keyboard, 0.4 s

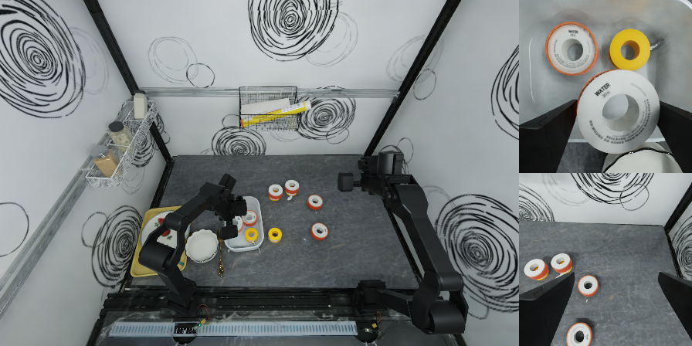R 348 589 477, -4 64 77, 100 0 5, 85. L -103 806 406, 25 97 2, 14 -2 -99, 68. Camera 896, 0 77 64, 100 0 0

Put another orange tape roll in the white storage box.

L> f21 x11
